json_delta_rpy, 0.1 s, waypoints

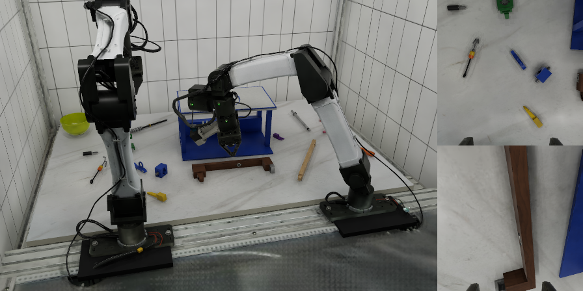R 253 -11 90, 15 -19 -97, 97 -18 19, 42. L 268 285 297, 35 0 -94, -2 -100 -1, 51. Camera -759 259 685, 85 -19 -49, -22 -98 0

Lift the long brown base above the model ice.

{"right": {"position": {"x": 8.9, "y": 4.5, "z": -8.5}, "rotation": {"roll": -3.3, "pitch": 0.6, "yaw": 4.8}, "grip": 0.46}, "left": {"position": {"x": -0.5, "y": 0.2, "z": -0.2}, "rotation": {"roll": 0.0, "pitch": -0.1, "yaw": 0.3}}}
